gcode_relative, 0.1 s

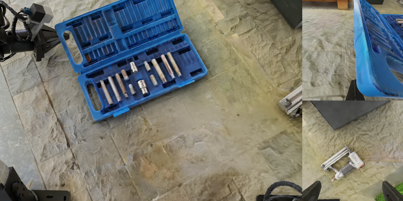R 277 -482 322, 48 -2 -87, -3 -100 1, 94. L 443 273 31, 38 -84 -39, -91 -42 3, 0. Camera -1 -2 716, 35 4 -94, 2 -100 -4

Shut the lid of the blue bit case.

T2 G91 G1 X0.0 Y-0.5 Z0.2
